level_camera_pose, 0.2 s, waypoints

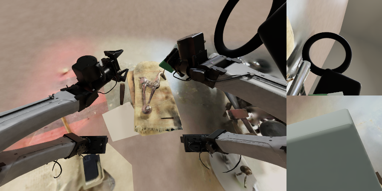R 152 401 334, -9 68 73, 76 52 -39, 71. L -92 382 318, 53 26 81, -13 -91 38, 94. Camera 857, 0 93 35, 100 0 0
R538600334491568573576552461071 L477595329553526581487409538094

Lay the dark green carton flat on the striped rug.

R529593338484554583560572465066 L477595329553526581487408538095
